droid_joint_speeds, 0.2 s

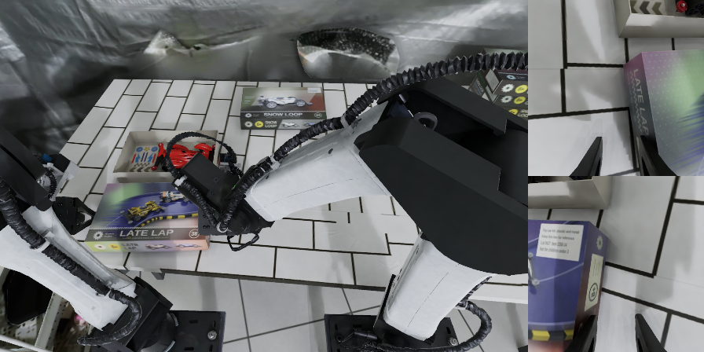R joints 61 96 46 -11 15 50, 214 109 22, 46 28 -84, 18 -96 -22, 34. L joints 63 98 53 -47 34 65, 204 385 30, 48 -28 -83, -10 -96 26, 33. Camera -107 3 549, 63 3 -77, 3 -100 -2

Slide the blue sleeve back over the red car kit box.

[0.00, 0.00, 0.00, 0.01, 0.00, 0.00, 0.63, 0.00, -0.02, 0.00, -0.02, 0.02, 0.00, 0.64]
